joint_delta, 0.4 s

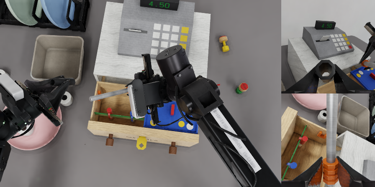R joints 33 107 107 -52 -30 -69, 364 31 230, 16 67 -72, 90 21 39, 20. L joints 0 62 47 4 42 -6, 355 194 283, 75 -64 -19, -59 -77 26, 19. Camera 160 5 907, 28 0 -96, 6 -100 2

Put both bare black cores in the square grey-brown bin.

R500500500500499500480 L513594593367429593481
